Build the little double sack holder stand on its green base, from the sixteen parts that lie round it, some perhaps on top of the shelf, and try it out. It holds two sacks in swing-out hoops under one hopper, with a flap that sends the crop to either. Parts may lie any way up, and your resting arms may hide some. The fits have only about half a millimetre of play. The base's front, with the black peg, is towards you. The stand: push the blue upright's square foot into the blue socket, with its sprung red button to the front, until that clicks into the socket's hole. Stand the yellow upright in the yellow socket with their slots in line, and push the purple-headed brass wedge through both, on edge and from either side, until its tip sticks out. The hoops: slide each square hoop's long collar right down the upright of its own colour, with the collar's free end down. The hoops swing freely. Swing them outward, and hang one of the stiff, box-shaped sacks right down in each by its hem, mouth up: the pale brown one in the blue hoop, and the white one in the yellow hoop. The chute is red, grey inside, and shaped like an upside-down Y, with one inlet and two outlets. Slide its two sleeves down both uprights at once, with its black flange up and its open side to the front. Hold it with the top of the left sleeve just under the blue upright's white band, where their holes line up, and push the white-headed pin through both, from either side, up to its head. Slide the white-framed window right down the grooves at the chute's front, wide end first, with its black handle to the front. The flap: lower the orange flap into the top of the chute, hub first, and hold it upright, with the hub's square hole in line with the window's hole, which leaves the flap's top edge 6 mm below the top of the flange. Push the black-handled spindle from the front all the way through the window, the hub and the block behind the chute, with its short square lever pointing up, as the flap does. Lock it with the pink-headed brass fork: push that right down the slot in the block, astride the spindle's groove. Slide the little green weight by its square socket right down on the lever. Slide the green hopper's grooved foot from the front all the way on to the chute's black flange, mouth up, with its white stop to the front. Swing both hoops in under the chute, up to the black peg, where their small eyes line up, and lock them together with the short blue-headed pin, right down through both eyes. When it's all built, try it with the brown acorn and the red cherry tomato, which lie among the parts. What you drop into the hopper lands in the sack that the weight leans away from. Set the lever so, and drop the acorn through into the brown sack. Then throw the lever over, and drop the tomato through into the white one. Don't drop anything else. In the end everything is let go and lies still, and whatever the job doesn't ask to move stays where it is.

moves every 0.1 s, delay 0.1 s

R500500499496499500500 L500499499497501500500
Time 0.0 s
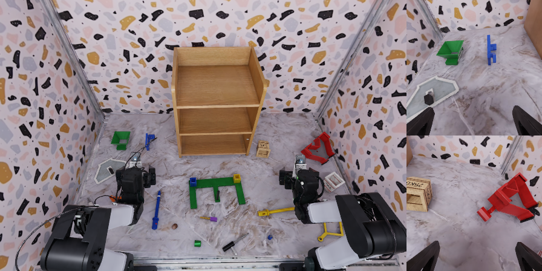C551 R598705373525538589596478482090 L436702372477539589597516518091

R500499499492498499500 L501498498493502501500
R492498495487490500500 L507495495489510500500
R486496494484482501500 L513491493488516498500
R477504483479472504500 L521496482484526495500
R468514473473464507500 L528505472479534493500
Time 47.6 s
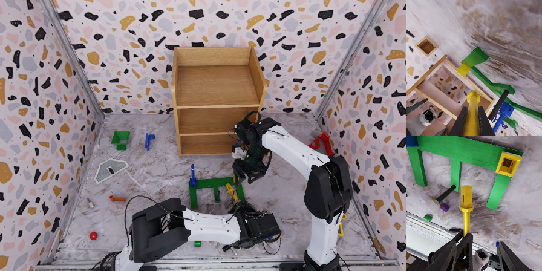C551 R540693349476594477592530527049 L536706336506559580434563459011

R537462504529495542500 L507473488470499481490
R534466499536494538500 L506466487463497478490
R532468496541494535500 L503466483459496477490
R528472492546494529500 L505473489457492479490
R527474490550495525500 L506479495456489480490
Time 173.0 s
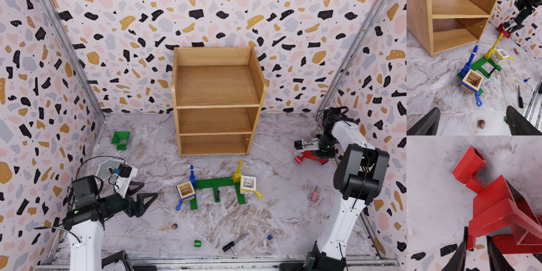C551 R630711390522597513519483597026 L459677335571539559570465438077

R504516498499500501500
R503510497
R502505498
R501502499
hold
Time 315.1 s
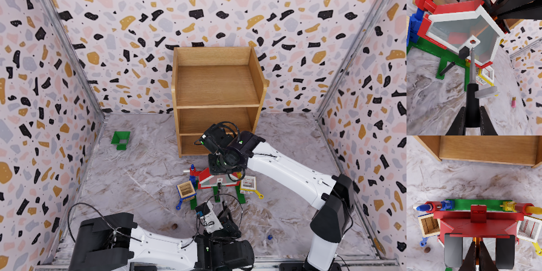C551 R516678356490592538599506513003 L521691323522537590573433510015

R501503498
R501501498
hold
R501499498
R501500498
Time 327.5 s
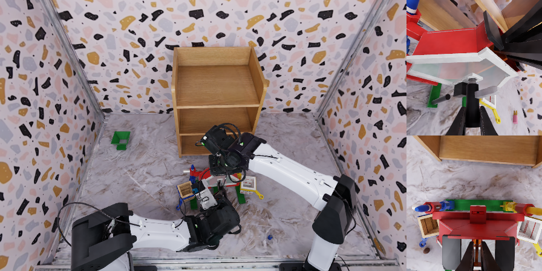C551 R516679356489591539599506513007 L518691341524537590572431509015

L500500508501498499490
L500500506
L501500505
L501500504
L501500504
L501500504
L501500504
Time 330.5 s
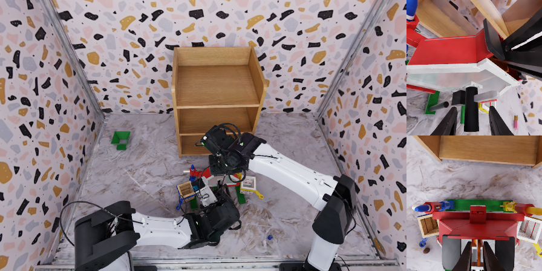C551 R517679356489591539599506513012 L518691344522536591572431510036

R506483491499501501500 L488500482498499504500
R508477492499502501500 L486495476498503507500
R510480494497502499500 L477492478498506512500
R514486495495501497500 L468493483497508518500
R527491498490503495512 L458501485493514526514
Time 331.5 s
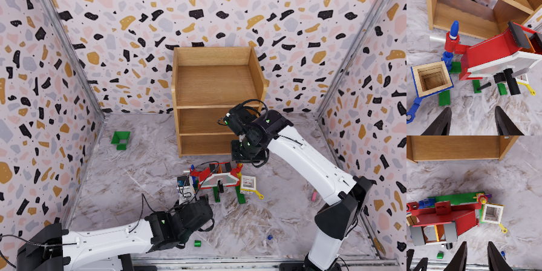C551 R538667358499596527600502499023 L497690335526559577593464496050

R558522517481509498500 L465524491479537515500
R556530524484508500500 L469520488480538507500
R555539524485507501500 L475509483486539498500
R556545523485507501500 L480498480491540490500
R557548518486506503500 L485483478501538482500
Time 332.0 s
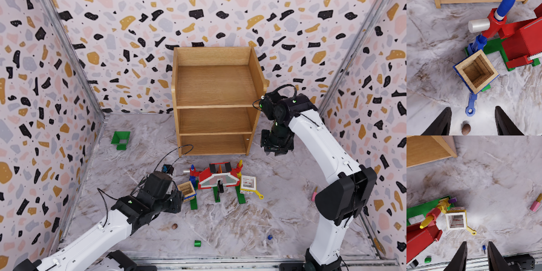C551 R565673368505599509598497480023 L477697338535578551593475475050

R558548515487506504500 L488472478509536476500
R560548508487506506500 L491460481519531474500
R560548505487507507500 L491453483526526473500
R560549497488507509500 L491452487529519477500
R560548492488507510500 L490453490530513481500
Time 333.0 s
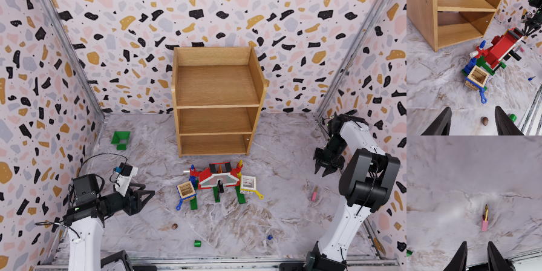C551 R619704364493598483587498451023 L458680337569543558573465441050

R503530486494502507500 L505491496503502496500
R497519492495500506500 L505492496503502497500
R495513495496500505500 L505492497503502497500
R494511496497500505500 L504494497502502497500
R493511496497500505500 L503496498
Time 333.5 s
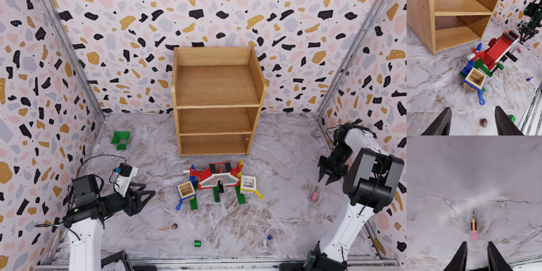C551 R623711360490598480586498449023 L459678336570540559571466438050

R493510496496500505500 L501498499
R494509496497500505500
R495508497497500504500
R496505497497500503500
R497502497
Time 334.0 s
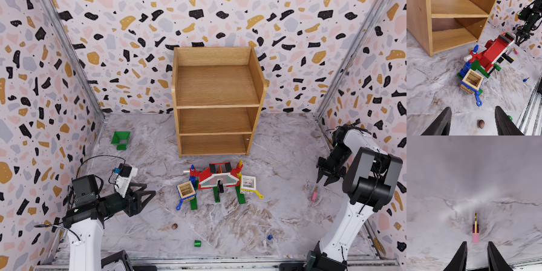C551 R622713360488597479586500449023 L459677335572539558570464438050

R498500497
R499499498
R500499499
hold
hold
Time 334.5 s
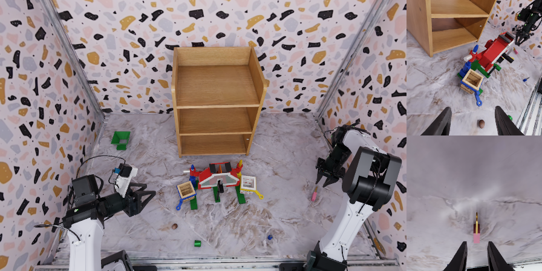C551 R621714359486596477586500449023 L459677335572539558570465437050

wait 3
R500504503503500499500
R499508506505499499500
R498515504505499499500
R498520502504499499500
R499521502505499499500
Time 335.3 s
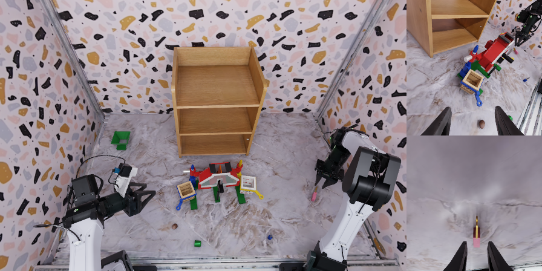C551 R621717359486596477586500449023 L459677336572539558570465437050

R500521503505499499500
R498518500503499500500
R497514497501500500500
R497509498
R498506499
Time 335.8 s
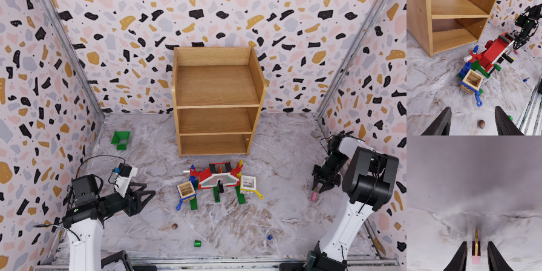C551 R620723357486596477586501449023 L459677336572539558570465437050

R499505501
R499504501
R499504500
R499503500
hold
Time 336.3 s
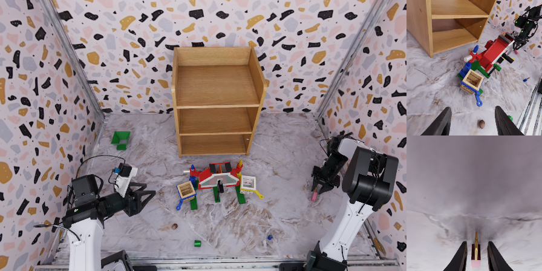C551 R620724356486596478586501449023 L459677336572539558570465437050

hold
R500499501500500500477
R499499500500500500477
R499499500500500500490
hold
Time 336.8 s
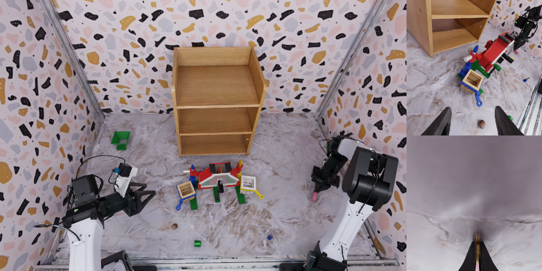C551 R620724357486597478586501449003 L459677336572539558570465437050

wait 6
R501490500 L501502503494497500491
R501480500499502499498 L501504507488495501491
R498472499499503500498 L509507509478494501494
R496467498499503501498 L516510510471494501500
R482468491498507506498 L525515511464491501500
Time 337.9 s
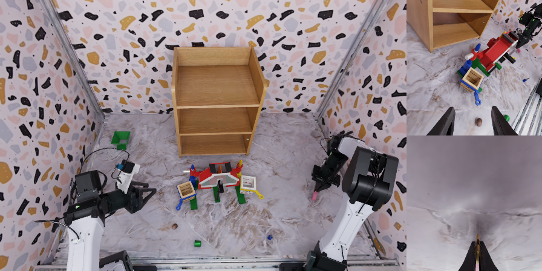C551 R619722357485596477586501448003 L461677337570546554571460443041

R468470485496512511498 L530517511460487503500
R449471481493518518498 L537516509462483506500
R434473477490523523498 L541513509464480509500
R424472472485527527498 L546510505469476511500
R419469470481530529498 L548508505473473512500
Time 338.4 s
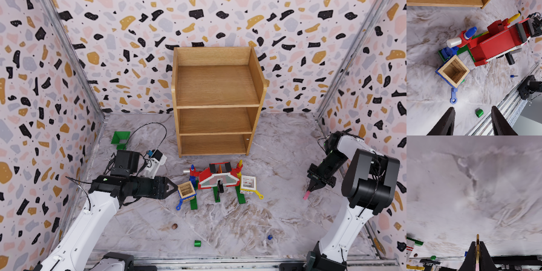C551 R605714352466591474576510435003 L479681339564570531576444468041

R420464471477532528498 L554505501480471511500
R422460472474534528498 L559502500486469509500
R428462479473535525498 L564498497492468505500
R434466485473535524498 L566495498498466501500
R442472490473532521498 L569491502504463494500
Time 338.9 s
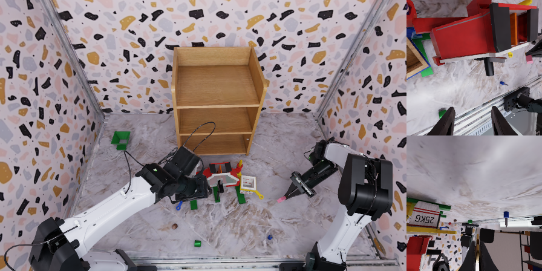C551 R576706340431566471545507411003 L507681334549584524587450496041

R449477493473529519498 L573486506508460489500
R463485494480519512498 L573486507509462483500
R475490492486511507498 L574486505509465479500
R486492496493506504498 L561495504507474481500
R493493499497504503498 L553503503506482485500
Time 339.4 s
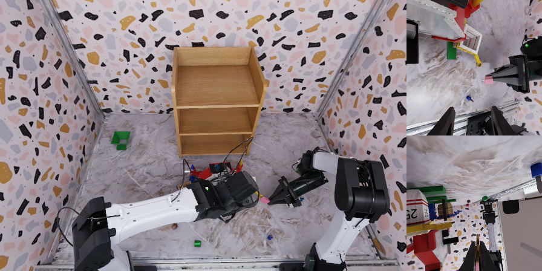C551 R561702334416547473523485404003 L537679328547577544579441519041

R497493502499503502498 L532510505503489492500
R498493501 L518514505501493498500
R499493501 L508509505501495499500
R499493501 L505503504501496499500
R499494500 L503501503502497499500
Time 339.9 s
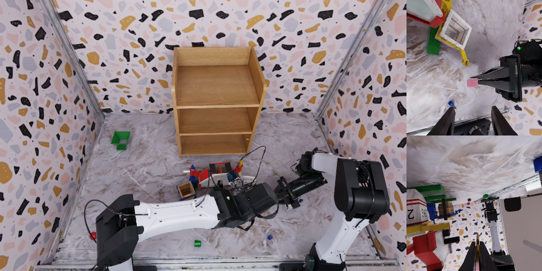C551 R560702334415545473521484404003 L547684328547574548573437525041

R499495500 L503501503502497499500
R500496499 L502502503502497500500
R500498499 L502502503502497500500
L502502503502498500500
L502501502
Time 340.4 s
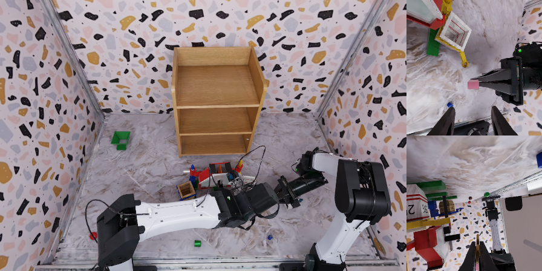C551 R559701334414545475521484403003 L547684329546573550573436526041

hold
hold
hold
hold
hold
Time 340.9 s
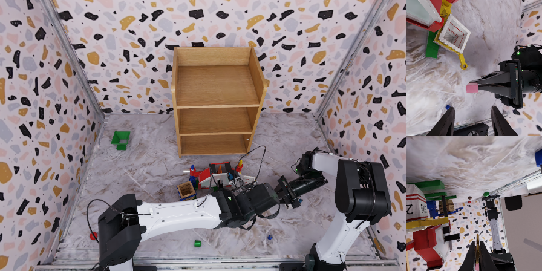C551 R559700334414544474521484404003 L548684329546573551572436526041

hold
L502503503
L504506507500502499500
L507510512501501498500
L510512513501500498500
L510516513
L510518511
L507515508
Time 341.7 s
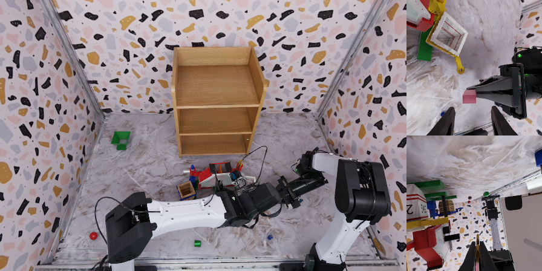C551 R559700334414544474521484404003 L551688332547571552571434527041

L505511506499501501500
L503505504
L502502504
L500500503
L500500503
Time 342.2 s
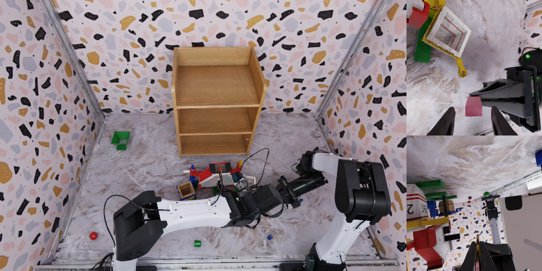C551 R559700334414544474521484403003 L553692333546572552571435527041

L499501502
L499501502
L499501502
hold
hold
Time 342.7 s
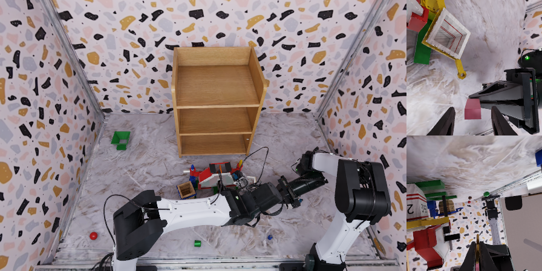C551 R559700334414544474521484403003 L553692334546572552571435527041

hold
L500500499500501500467
L500500499500500500467
L500500500500500500484
L500500500500500500492
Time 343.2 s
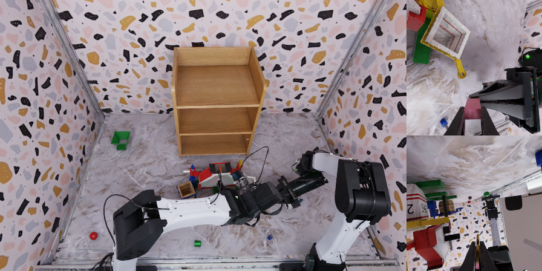C551 R559700334414545474521484403003 L553692334546572551572436526017

L500500500500500500492
L500500500500500500492
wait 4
R500500500500500500523
R500500500500500500523
R500500500500500500517
hold
hold
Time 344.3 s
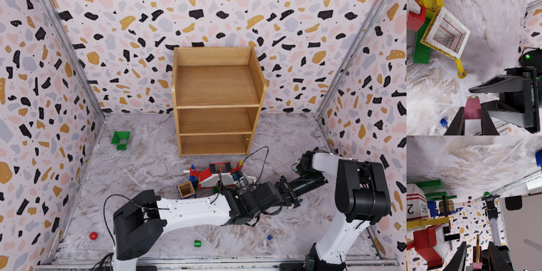C551 R559700334414545474521484403024 L553692334546572551572435526017

hold
R507498498498497500500
R515495497496494499500
R523488499501495500500 L500500499
R529483500506496500500 L501500499500500499490
R525485501518497502526 L494498505502498503490
R519488504528496504526 L488497511503496508490
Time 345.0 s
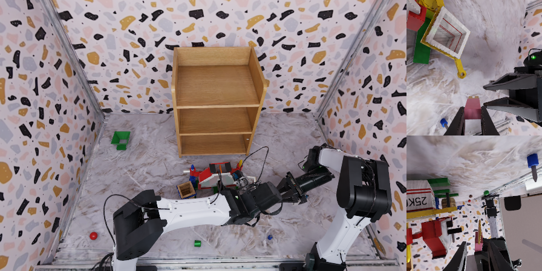C551 R566697337414545475521487403030 L553692334546572551572436526017

R512490504539493503514 L486486523506493511490
R508490504546491502500 L485476535508490513490
R505491504550490500500 L480466545510488514490
R504492507553489500500 L474461549512486517490
R504492508554489499500 L466457551512485519490
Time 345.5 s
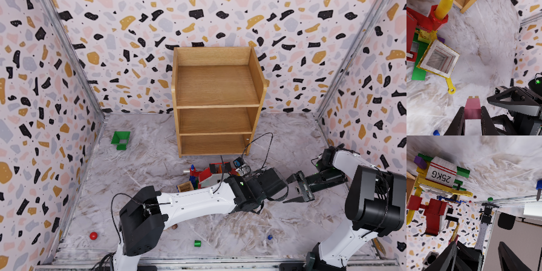C551 R571692338414550491528530409049 L552681345537571559574438528017

R504492508554489498500 L461455551512484520490
R504491507555488496500 L454463544509489524490
R504490508555488494500 L449472537506493528490
R504489508555487493500 L446493522497502534490
R504489509555487492500 L446509510490510537490
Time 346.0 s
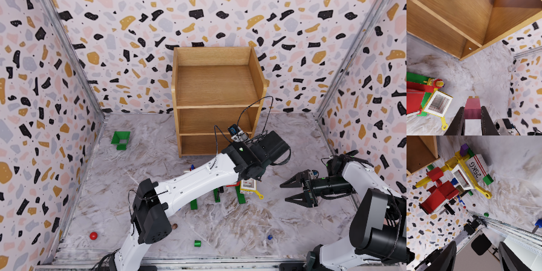C551 R572688338416553511540574445049 L542661364517567572578446531017

R504489508554487490500 L444523499484515540490
R504488508554487488500 L444529492481518540490
R504487508555487487500 L450528488480518536490
R504486508555487486500 L455525486480517531490
R504487507554487484500 L466521488484513523490
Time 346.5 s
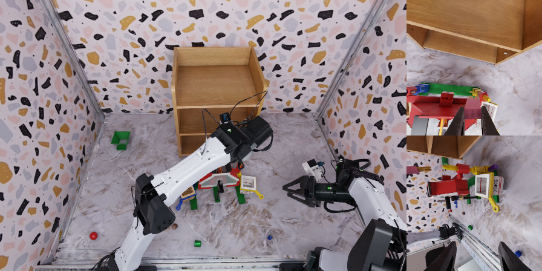C551 R573684338420551530554584500049 L524665367498580560596486523017

R504486507554487482500 L474518491488510516490
R504486506552487481500 L483514493492506510490
R503486506549488481500 L488513494494503507490
R502488504542489484500 L491505495497501504490
R500489503536491486500 L492502495498501503490
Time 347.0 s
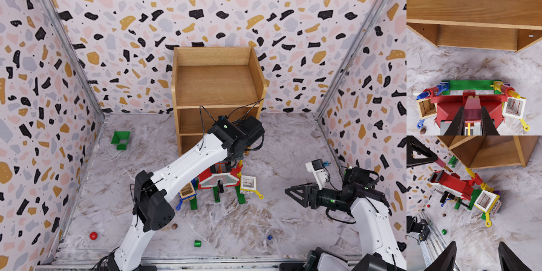C551 R574680337425546547565558549049 L518670366491585551599502514017

R499492503526493490500 L492502496498500503490
R498494501518495494500 L493501496
R499495503513497497500 L493499496
R499496503510498498500 L493499496
R500496504508498499500 L493499497
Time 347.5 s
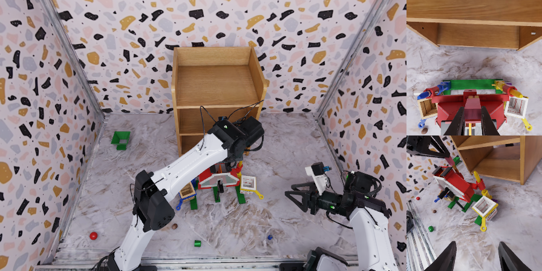C551 R573679335426543551567541562049 L517671366490586550599504513017

R500496504508498499500 L494499497
R500496504507498499500 L495497498
R500496504507499499500 L497496498
R500497503506499499500 L499495499
R500498502504499499500 L499495500
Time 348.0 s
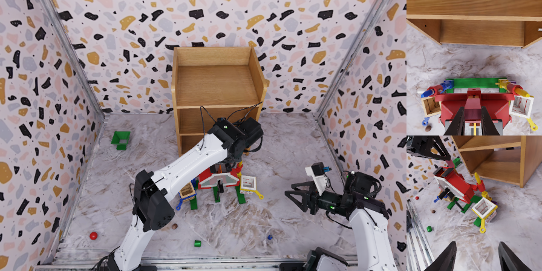C551 R573678336425541552566538565049 L516672365488587549599506513017

R500498502 L500497500
hold
hold
hold
hold
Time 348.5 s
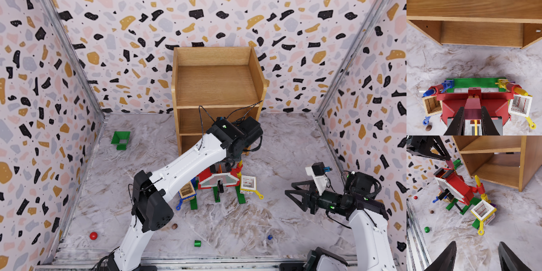C551 R573678336425540553566535566049 L516671365489586549599505513017

L502500500502500500490
L504500500
L505501500503500499490
L505501502503500498490
L503502501
L503500501
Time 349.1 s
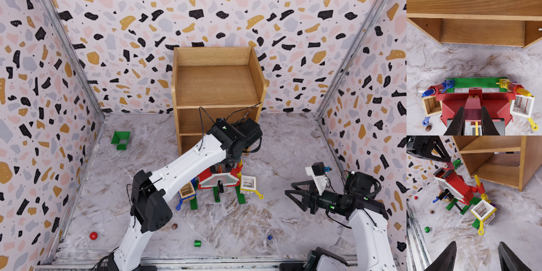C551 R573678337425540553566536566049 L515672365488586549599506514017

L503499501502500499490
L503500501
L503500501
L503500501
L503499501
L503499501
L503500501
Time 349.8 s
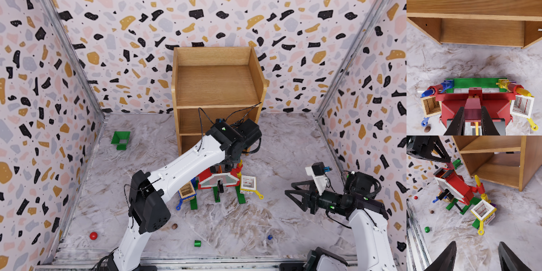C551 R573678337425540553566536566049 L515672365489586550599505514017

L502500501
hold
hold
hold
hold
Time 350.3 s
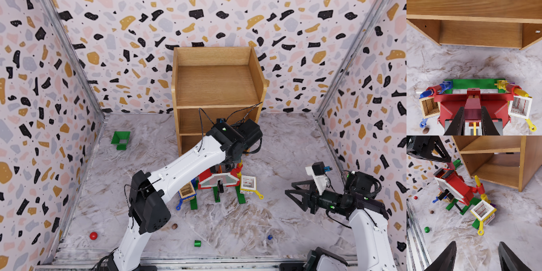C551 R573678337425540553566535566049 L516672365489586551599504514017

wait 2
L500502500
L501502500
L501502500
L501503500
L501505500
L501506500
L502505500
L502505501
L502505501
L502503501501499498490
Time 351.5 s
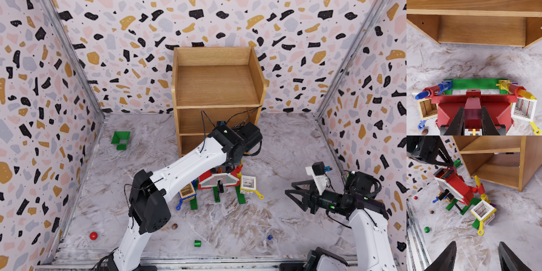C551 R573678337425540553566535566049 L516676365488586550599506514017

L501501500
L500499500
L499498500
L499498500501500499490
hold
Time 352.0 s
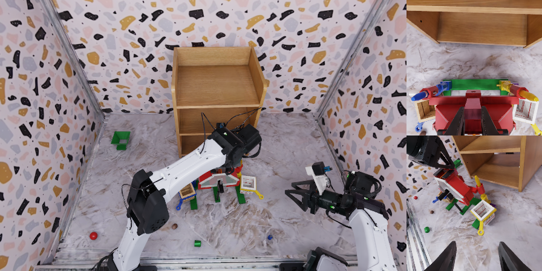C551 R573678337425540553566535566049 L516677365488586551599505514017

hold
hold
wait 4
L500499500500500500523
L500498500500500500523
L500499500500500500518
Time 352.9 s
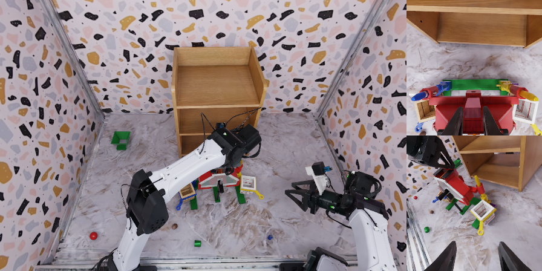C551 R573678337425540553566535566049 L516677365489585551599505514030

hold
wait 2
L498498496498499502500
L497498493497498504500
L499493487495501504500
L502495480493504505500
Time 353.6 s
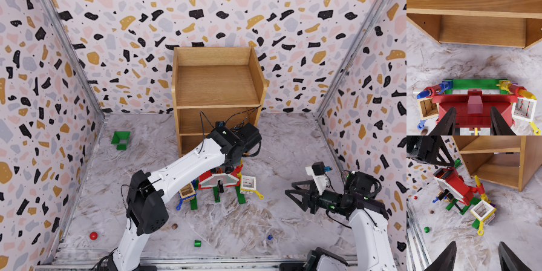C551 R573678337425540553566535566049 L515674364489585551599504515039

L507500470488509506500
L511503463484513505500
L517502452480522504500
L520501442478529503500
L523508441479536504500
